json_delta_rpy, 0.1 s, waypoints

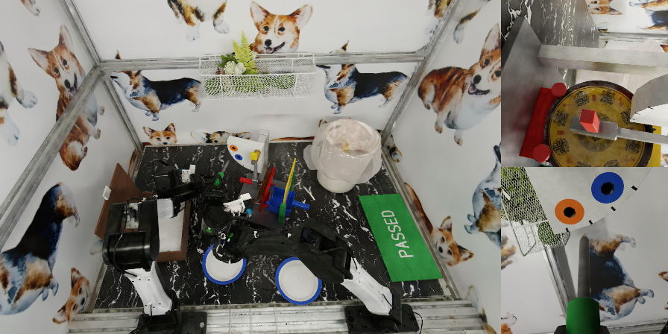R 356 164 245, 100 -6 5, 6 20 -98, 18. L 421 187 139, 48 -84 -25, 12 -22 97, 42. Camera -128 69 894, 63 -1 -77, -3 -100 -1

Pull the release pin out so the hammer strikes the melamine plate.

{"right": {"position": {"x": -4.6, "y": -2.3, "z": 12.5}, "rotation": {"roll": 1.2, "pitch": -0.8, "yaw": 0.4}, "grip": 0.00}, "left": {"position": {"x": -0.2, "y": 0.0, "z": -0.2}, "grip": 0.47}}
